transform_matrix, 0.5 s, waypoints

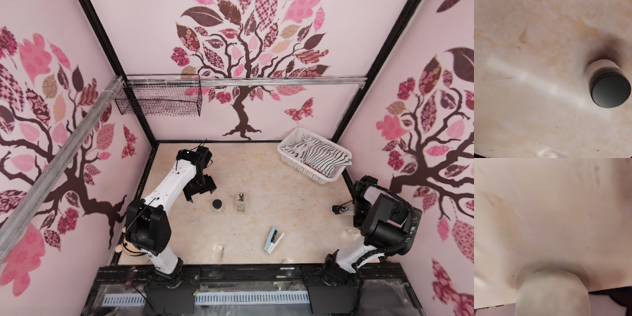R 212 -518 40, -13 -37 -92, 94 -34 1, 82. L 284 206 159, -1 1 -100, 45 -89 -1, 83. Camera -116 58 897, 63 -1 -77, -1 -100 0
right matrix: 0.314 0.941 -0.128 0.212 0.865 -0.339 -0.369 -0.518 -0.391 0.006 -0.921 0.040; gripper: 0.082
left matrix: 0.891 0.454 -0.013 0.284 0.454 -0.891 0.007 0.206 -0.009 -0.012 -1.000 0.159; gripper: 0.083

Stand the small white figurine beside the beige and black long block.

right matrix: 0.314 0.939 -0.138 0.207 0.865 -0.343 -0.366 -0.527 -0.391 -0.004 -0.920 0.018; gripper: 0.070
left matrix: 0.891 0.454 -0.014 0.284 0.454 -0.891 0.008 0.206 -0.009 -0.014 -1.000 0.159
